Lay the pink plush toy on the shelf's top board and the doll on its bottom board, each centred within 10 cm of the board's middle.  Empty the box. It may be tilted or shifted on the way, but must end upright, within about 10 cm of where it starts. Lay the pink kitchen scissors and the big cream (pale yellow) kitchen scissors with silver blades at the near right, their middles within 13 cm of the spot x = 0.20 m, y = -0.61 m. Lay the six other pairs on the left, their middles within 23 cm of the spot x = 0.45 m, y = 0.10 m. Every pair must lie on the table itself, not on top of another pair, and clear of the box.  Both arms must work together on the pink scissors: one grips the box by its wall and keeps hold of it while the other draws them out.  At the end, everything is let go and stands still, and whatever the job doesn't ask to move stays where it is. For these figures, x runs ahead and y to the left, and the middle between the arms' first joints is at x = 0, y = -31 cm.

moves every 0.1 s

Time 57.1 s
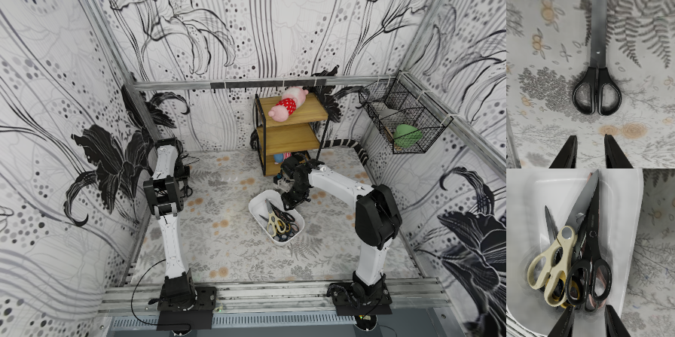C549 R531695361479598497577518561030 L409702398492599493597509521024

R496504495497500501500 L502477503505500501500
R496504495497500501500 L502478503505500501500
R496504496 L502478503505500501500
R496504496 L502478503505500501500
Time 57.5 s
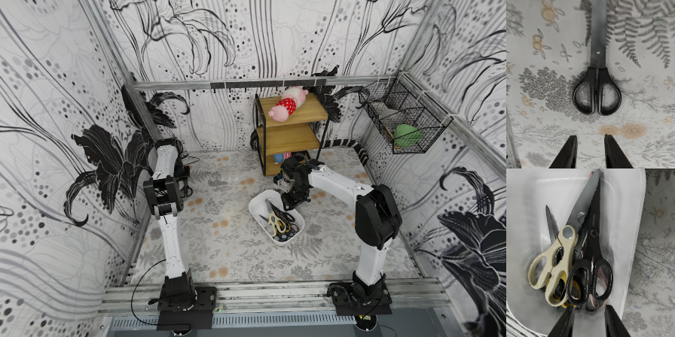C549 R531695361479598497577519560030 L409701398492599494597509521024

R496504496 L502478502505500501500
R497504497 L501481502504500501500
R498504498 L502489501
R500504500
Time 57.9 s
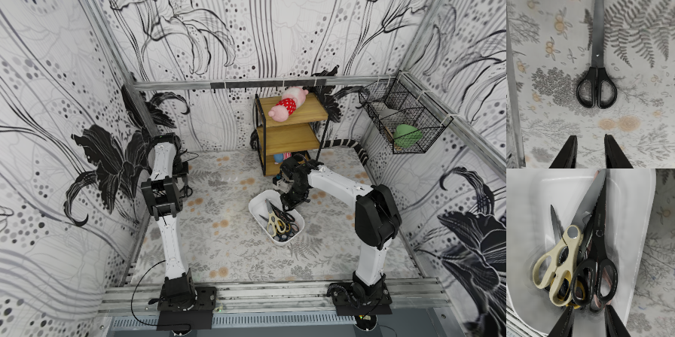C549 R530696360478597495577521560030 L409695399491600499597509521024

R500503500 L501506498
R501502501 L500506498
L500506498
L500506498
L500506499
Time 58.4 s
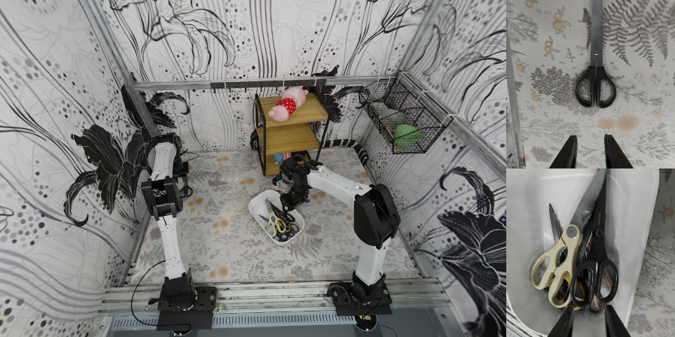C549 R530696360478597494577521560030 L409695399491600499597509521024

L500505499
L500505499
L499505499
L499505499
L499504500
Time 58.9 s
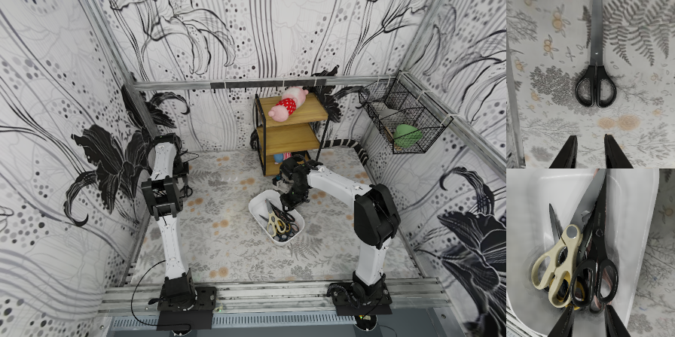C549 R530696360478597494577521560030 L409695399491600498597509521024

L500503500
L499503500
L499503500
L499503500
L499503500
L499502500
hold
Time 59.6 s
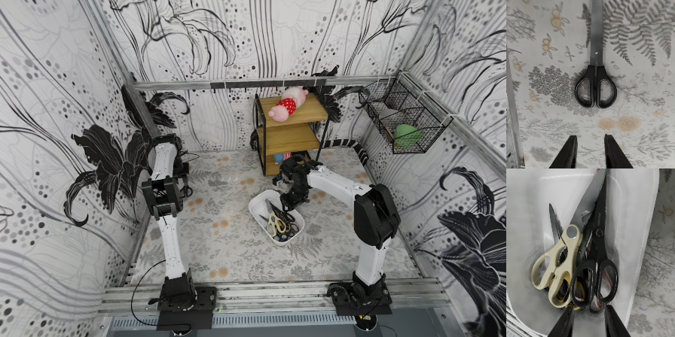C549 R530696360478597494577521560030 L409696398491600498597509521024

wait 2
R501514497496501497500
R503529493492501494500
R504528493492502494500
R505528493492501494500
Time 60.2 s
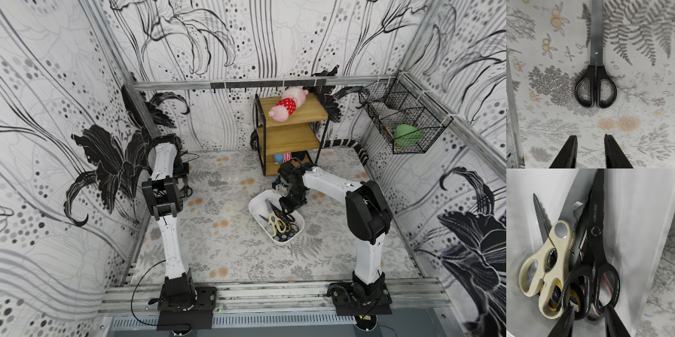C549 R531704359482598488578522558030 L409696398491600498597509521024

R504524494493501495500
R503520494494501496500
R502518495495500496500
R501512496497500497500
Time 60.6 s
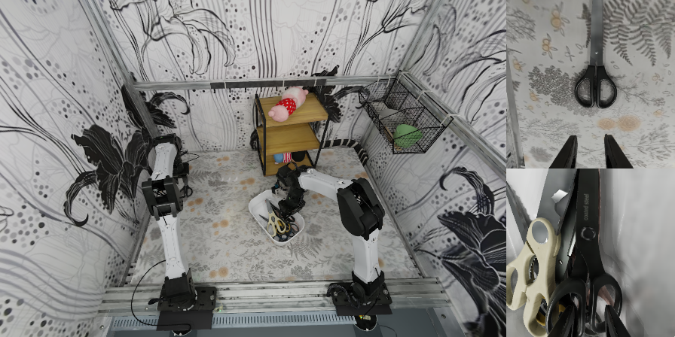C549 R532710358486597482579522557030 L409696398491600498597509521024

R500510496497500498500
R499507497
R499504497
R500503498
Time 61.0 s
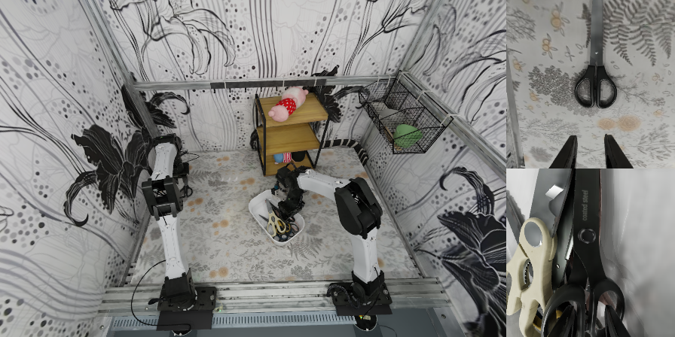C549 R531711357486597481579523557030 L409696398491600498597509521024

R500503498
R500503498
R500503498
R500503498499500498470
R500502498499500498470
R501500499500500498485
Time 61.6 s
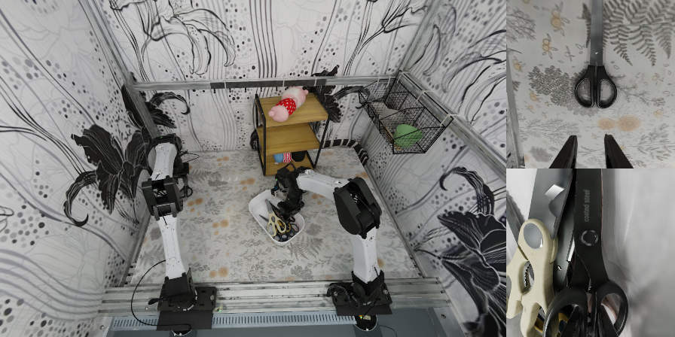C549 R531712357486597480580523556016 L409696398491600498597509521024

R501500499500499499486
R501500499500499499486
R504491496
R507481492
R507467491502500501490
R508454491504500503490
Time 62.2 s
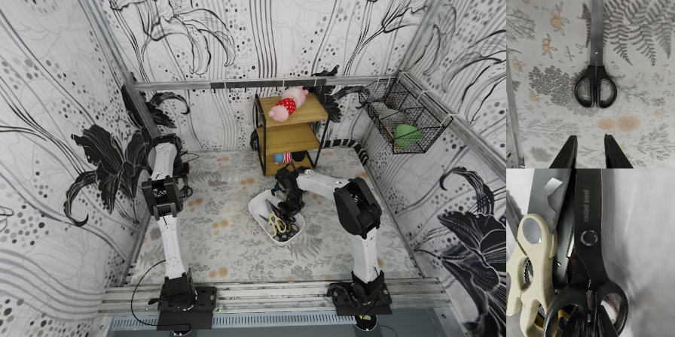C549 R532711356488597479580522556016 L409696398491600498597509521024

R506439493508500506490
R502431498511500510490
R501446500509500508490
R500465501506500506490
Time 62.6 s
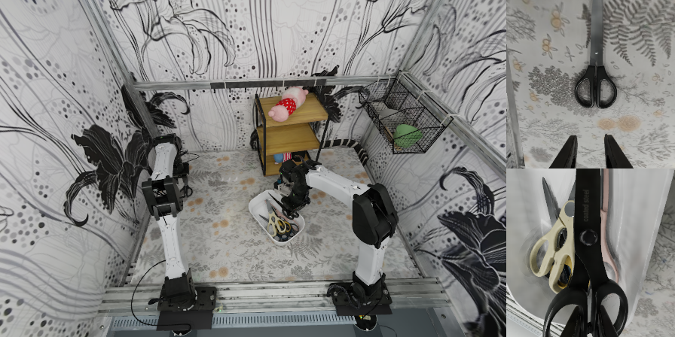C549 R533696355484598487579521557016 L409696398491600498597509521024

R500481500503500504490
R501487499502500503490
R500487500503500504490
R500487501503500504490
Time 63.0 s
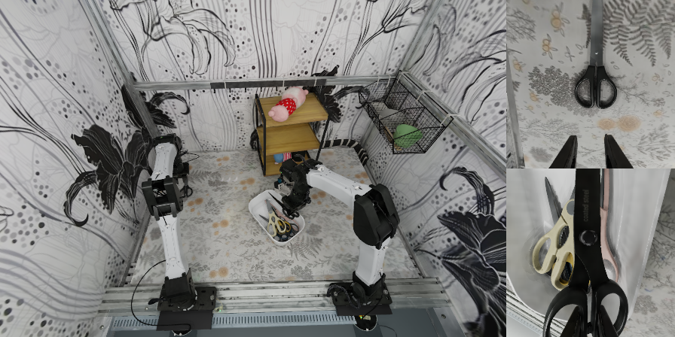C549 R533695355484598487579521557016 L409696398491600498597509521024

R500487501503500504490
R499489501502499503490
R499494500
R499498499
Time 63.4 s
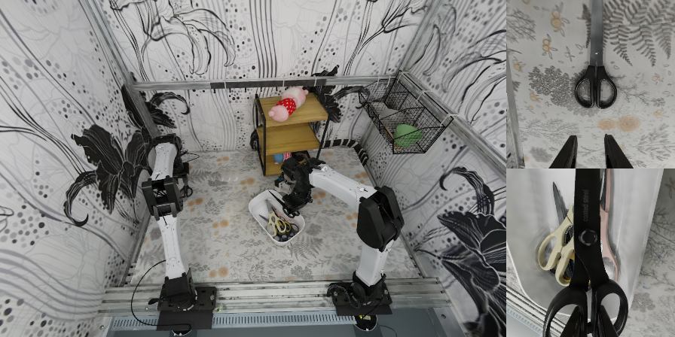C549 R533692354482598489578521559016 L409696398491600498597509521024

hold
hold
hold
hold
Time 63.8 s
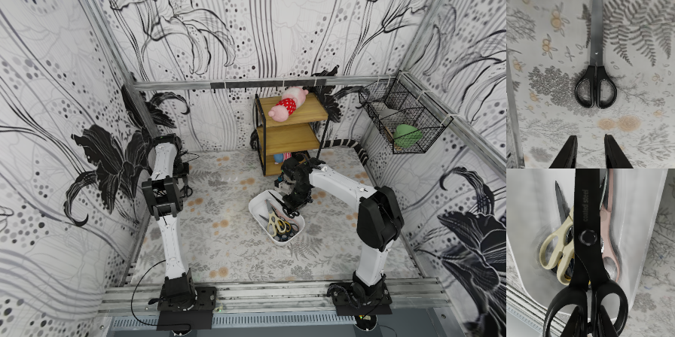C549 R533692354481598488578522559016 L409696398491600498597509521024

hold
R485500504504498500490
R470501506508495500490
R458502508511492500490
R467507506508494499490
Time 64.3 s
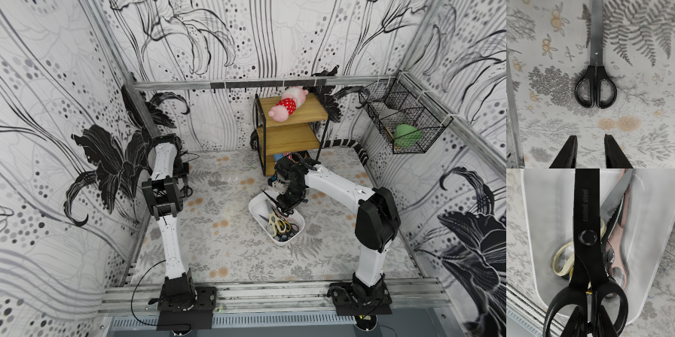C549 R524689354480598493572520566016 L409696398491600498597509521024

R468512510508495497490
R467513513509496497490
R458512516512495497490
R466512511510496498490
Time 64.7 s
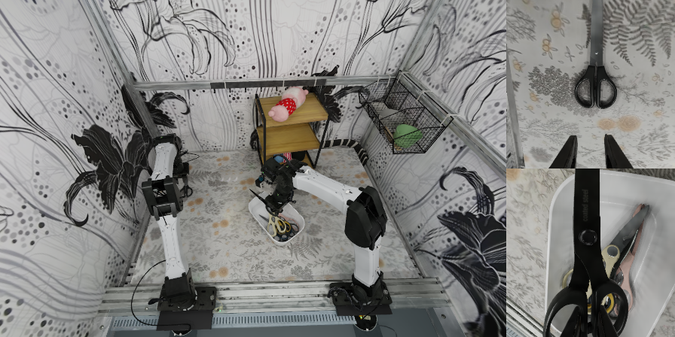C549 R514690356480598499567514573016 L409696398491600498597509521024

R466511511510496498490
R465511513511496497490
R456511516514494497490
R466512511511496498490
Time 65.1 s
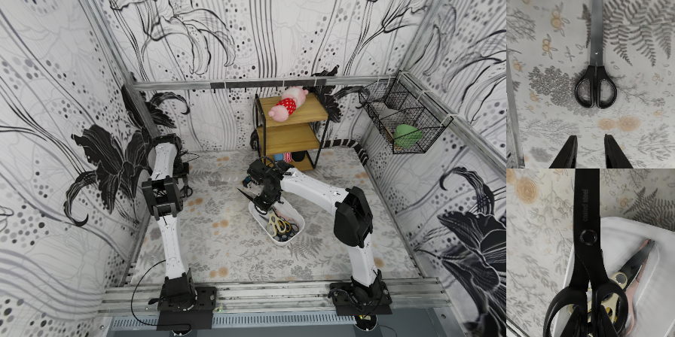C549 R502690359481598507561507579016 L409696398491600498597509521024

R466512510511495498490
R465511513512495498490
R456511517514494498490
R467513512511495497490
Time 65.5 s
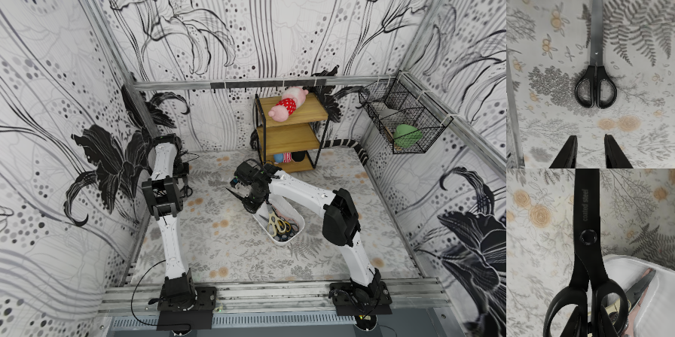C549 R491690361479597514556500583016 L409696398491600498597509521024

R466514510511494497490
R465513512512494497490
R457512515514493497490
R457521513514491496490
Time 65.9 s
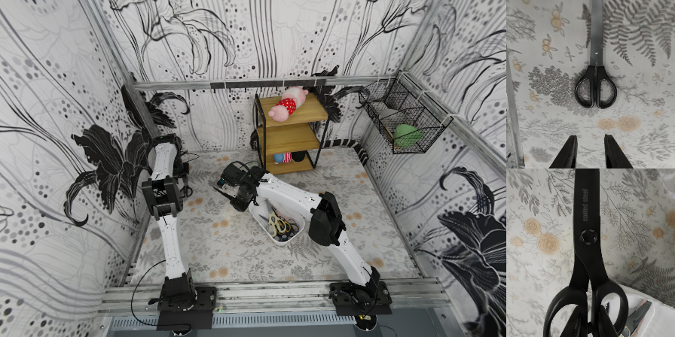C549 R481690364477595522551493586016 L409696398491600498597509521024

R461530512514491494490
R471534512512492493490
R477540516511493493490
R481545518511494493490
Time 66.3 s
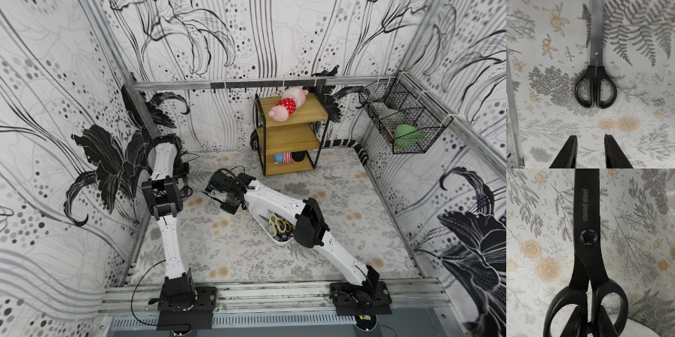C549 R469698367478593528540482590016 L409696398491600498597509521024

R482547519511494494490
R483551517509495495490
R484552513508496496490
R486544510506498497490
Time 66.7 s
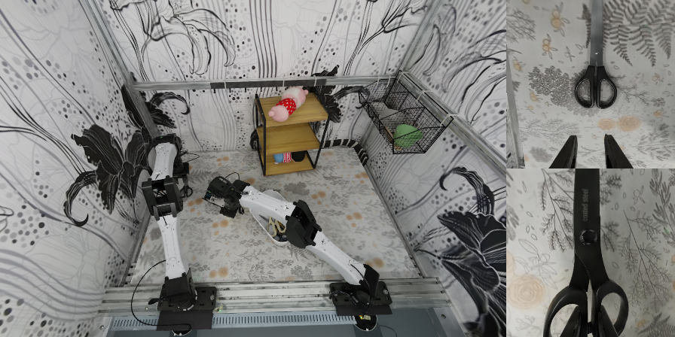C549 R468710370482594530534477591016 L409696398491600498597509521024

R488536508506499499490
R490524506505500500490
R492516505505501500490
R494514504505501500490
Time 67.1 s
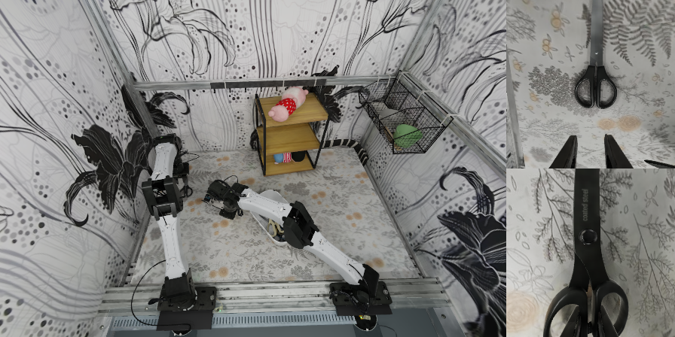C549 R466715371482593531532476591016 L409696398491600498597509521024

R495515504504501499490
R495515503504501499514
R496515503504501499512
R496513502503501499510
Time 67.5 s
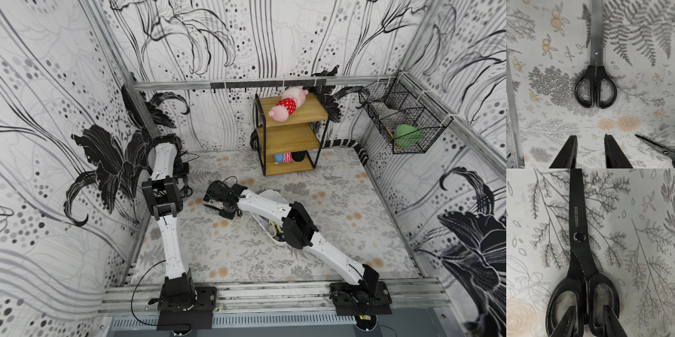C549 R465716372481592534533473591027 L409696398491600498597509521024

R499512501
R502512500
R503507500
R504493498
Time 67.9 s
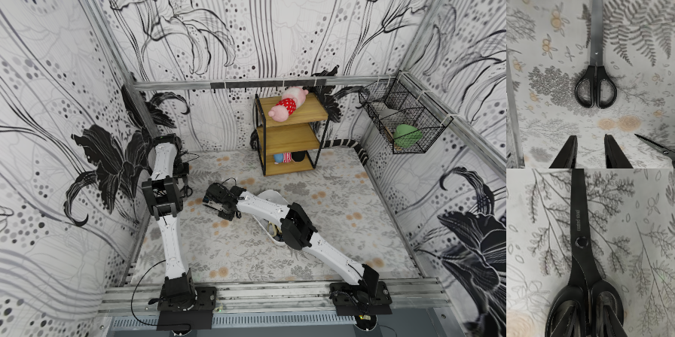C549 R464717372482592535533472590027 L409696398491600498597509521024

R505481496
R509471493499502499500
R511461491498503499500
R525457486496510499500
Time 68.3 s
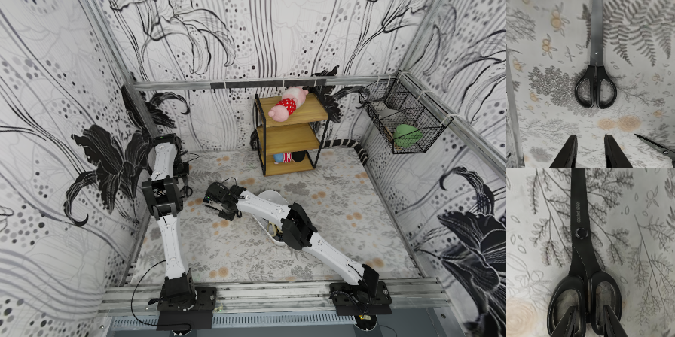C549 R466716371485593534533472590027 L409696398491600498597509521024

R536447483494517500500
R546444481493522500500
R549440482493525501500
R550447483493527501500
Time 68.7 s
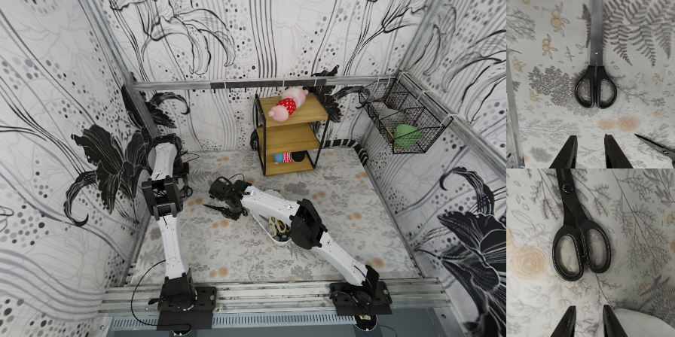C549 R476705365492595530548477585027 L409696398491600498597509521024

R551457481492527499500
R542469486493522499500
R544475487492523498519
R547476485491524498519
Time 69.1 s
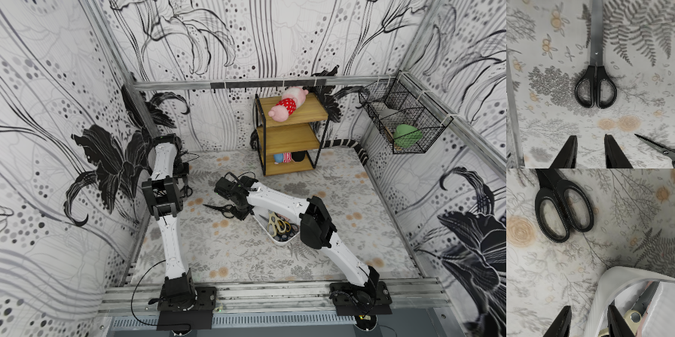C549 R487700360501597525564480574040 L409696398491600498597509521024

R552478481489527498510
R553478479489528499500
R550481478489528500500
R546485478490527500500
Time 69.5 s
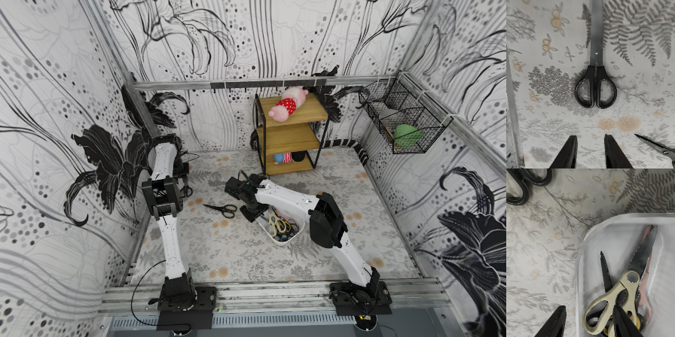C549 R500699356509598516580483557045 L409696398491600498597509521024

R535486482492521501500
R530486484493519501500
R526486485493517502500
R526485486494516501500
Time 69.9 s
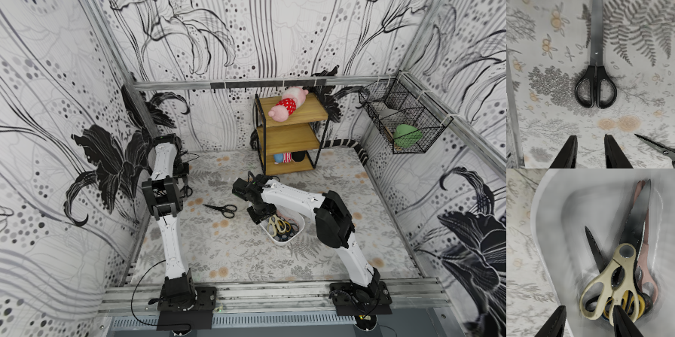C549 R507700352512599509588485544045 L409696398491600498597509521024

R525485487494515501500
R520484489495512502500
R519484490496512503500
R518484491496512504500
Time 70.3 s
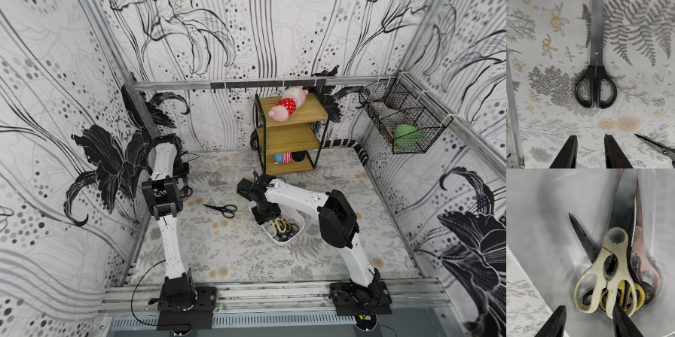C549 R512701350513599504593486535045 L409696398491600498597509521024

R517484493497513504500
R516484494498513505500
R515485494498513506500
R512484494498510505500
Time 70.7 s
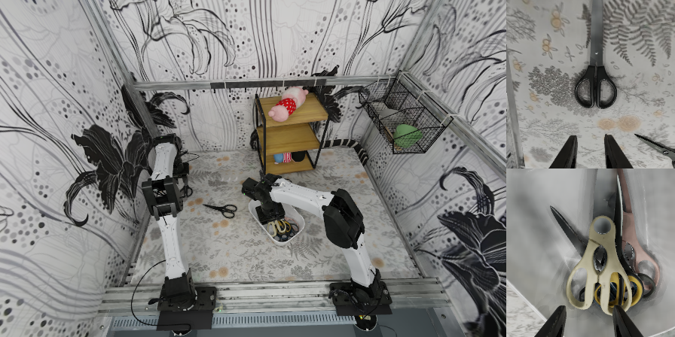C549 R515701349511599502596488526045 L409696398491600498597509521024

R508483496498507504500
R505484496499504504500
R506485495499503503500
R506484496499503503500
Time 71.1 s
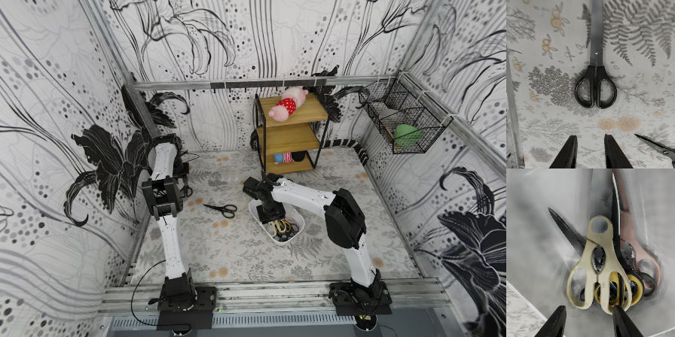C549 R515701349510599502597490524045 L409696398491600498597509521024

R507484495499503503500
R507486496499503502500
R507491496
R505498496
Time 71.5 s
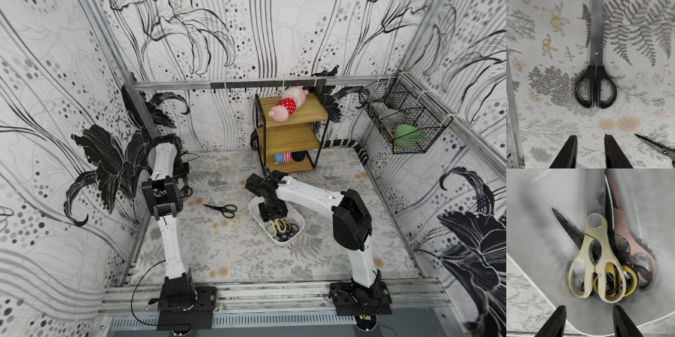C549 R516696349506600502598493521045 L409696398491600498597509521024

R504503496498500498500
R502503498
R501503499
hold
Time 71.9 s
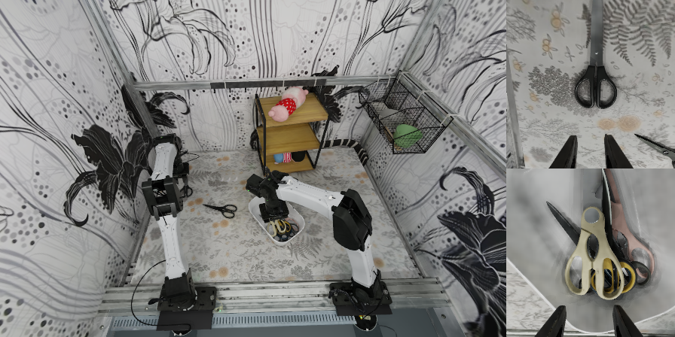C549 R517696348508600500598493521045 L409696398491600498597509521024

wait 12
R503516500497500496500
R507530499494500492500
R507529499494500492500
R507528499494500492500
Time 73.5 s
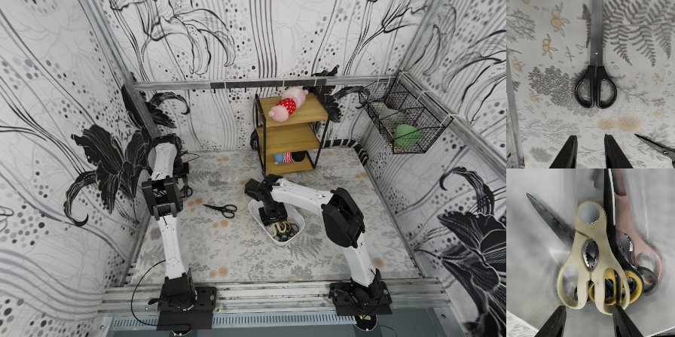C549 R518704347514599495597487521045 L409696398491600498597509521024

R506523499495500494500
R506518499496500495500
R505514500497500496500
R504511500498500497500
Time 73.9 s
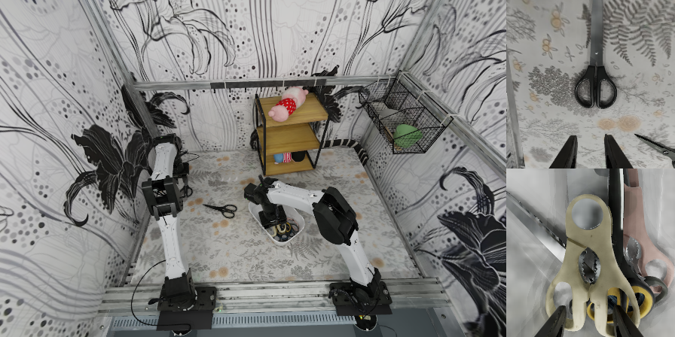C549 R519710346520598490596483522045 L409696398491600498597509521024

R504510500498500497500
R504507501
R503505501
R503501501
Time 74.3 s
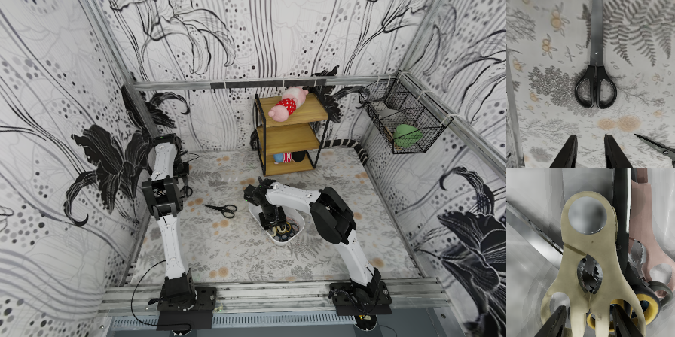C549 R520712346521597489596482522045 L409696398491600498597509521024

R502500502
R502500502
R502500502
R502500502500500500460
R502500501500500500460
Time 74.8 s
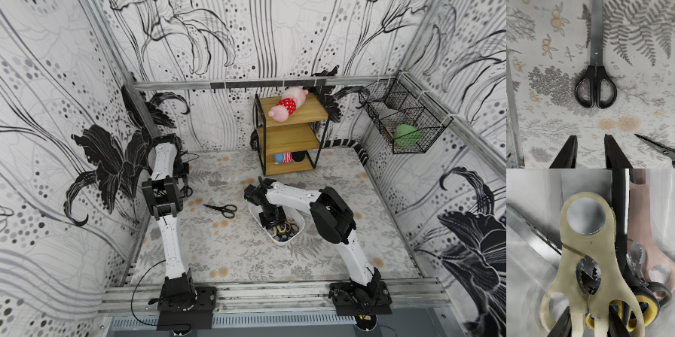C549 R520712346521597489596482522031 L409696398491600498597509521024

R501500501500500500471
R501500500500500500471
R501500500500500500470
R501484500
R501468500502500500490
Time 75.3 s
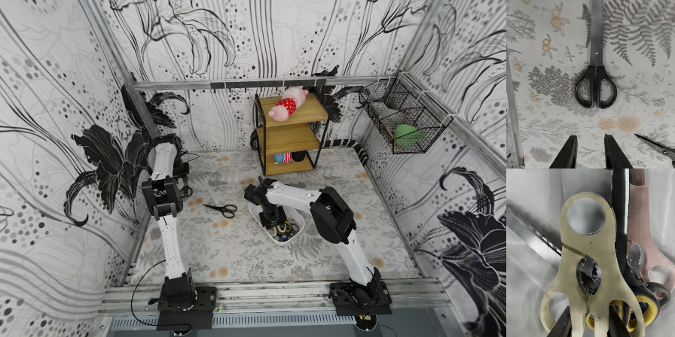C549 R520712346521597489596481522031 L409696398491600498597509521024

R501446501506500501490
R500427501511500503490
R501436500511500503490
R502450499509501503490
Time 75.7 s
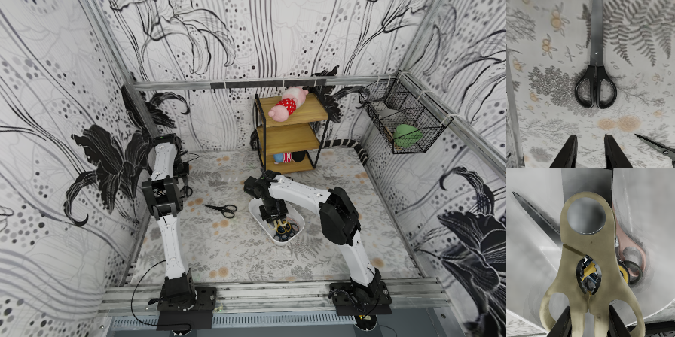C549 R520699348520598494596482521031 L409696398491600498597509521024

R502470496506500501490
R501483495503500500490
R499485496503500500490
R498486497504500501490
